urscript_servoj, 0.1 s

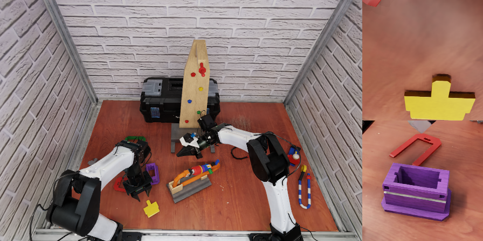R joints 30 129 91 -31 -68 -69, 330 64 93, -34 88 -34, 93 37 3, 0. L joints -18 86 52 -72 14 -49, 154 210 65, -32 -15 -93, 52 -85 -4, 33. Camera -116 65 887, 63 -1 -78, 1 -100 1
servoj([0.5269, 2.2465, 1.5954, -0.5418, -1.1917, -1.2089]) # right
rq_move(255) # right
servoj([-0.3202, 1.5010, 0.9159, -1.2520, 0.2433, -0.8527]) # left
rq_move(163) # left

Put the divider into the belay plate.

servoj([-0.3461, 1.5207, 0.8633, -1.1245, 0.2525, -0.8761]) # left
rq_move(165) # left
